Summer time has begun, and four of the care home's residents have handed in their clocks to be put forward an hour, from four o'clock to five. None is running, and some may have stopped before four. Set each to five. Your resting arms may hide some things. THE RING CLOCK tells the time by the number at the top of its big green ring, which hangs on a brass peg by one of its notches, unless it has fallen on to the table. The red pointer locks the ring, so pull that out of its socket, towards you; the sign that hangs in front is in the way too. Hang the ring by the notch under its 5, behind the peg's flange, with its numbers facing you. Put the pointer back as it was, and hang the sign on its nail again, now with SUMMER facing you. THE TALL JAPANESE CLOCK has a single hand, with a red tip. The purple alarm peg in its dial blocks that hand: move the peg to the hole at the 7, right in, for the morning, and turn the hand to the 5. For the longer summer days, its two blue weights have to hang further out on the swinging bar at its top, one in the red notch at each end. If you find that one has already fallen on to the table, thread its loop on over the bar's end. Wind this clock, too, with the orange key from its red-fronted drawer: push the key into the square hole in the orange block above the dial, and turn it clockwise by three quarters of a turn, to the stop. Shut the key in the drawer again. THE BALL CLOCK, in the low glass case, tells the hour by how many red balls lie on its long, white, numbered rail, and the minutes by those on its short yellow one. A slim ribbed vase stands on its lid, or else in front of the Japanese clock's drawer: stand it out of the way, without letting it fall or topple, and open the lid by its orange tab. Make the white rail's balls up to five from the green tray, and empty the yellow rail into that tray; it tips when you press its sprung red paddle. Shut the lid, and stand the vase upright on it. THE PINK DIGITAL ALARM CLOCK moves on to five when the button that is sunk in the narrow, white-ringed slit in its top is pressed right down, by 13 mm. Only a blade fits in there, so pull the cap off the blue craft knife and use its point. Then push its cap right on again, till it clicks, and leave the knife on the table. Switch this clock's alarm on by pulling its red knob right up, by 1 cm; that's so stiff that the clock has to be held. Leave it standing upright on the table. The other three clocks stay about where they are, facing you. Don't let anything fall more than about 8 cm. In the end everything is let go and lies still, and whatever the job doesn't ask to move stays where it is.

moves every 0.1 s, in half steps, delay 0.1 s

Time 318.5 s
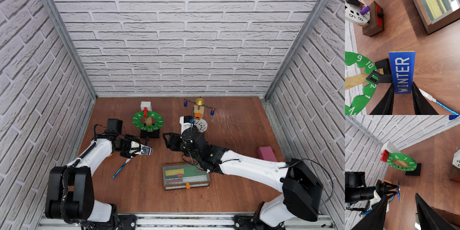C552 R497671353434543562569567528056 L465699354554577534477552418033

R528486445468460546500 L578420488550542463500
R529484444468458546500 L578418485550542463500
R531484441468458546505 L576416484551542461500
R531480441468458546505 L576414484551542461500
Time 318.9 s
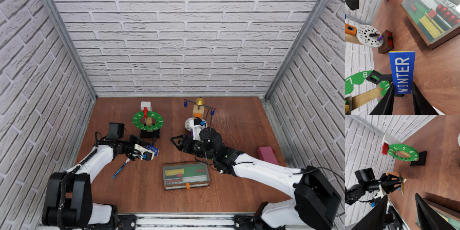C552 R504673347419538545551583523058 L475694352571562535473569432033

R533478439468456546500 L575414483551542461500
R534476438470456548500 L573412481553542462500
R535476436471456546500 L572412480553542462500
R538474433471456546500 L571412477553542462500
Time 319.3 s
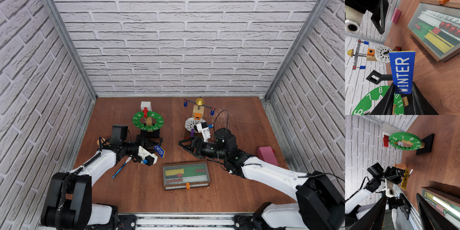C552 R511674342407526527531594513060 L485688350585544531475583451033

R535470436475456544500 L570416476551542461500
R535468439477458543500 L567420474548542462500
R522472446482462536500 L561424474544538463500
R512480453486468527500 L554426476542534467500
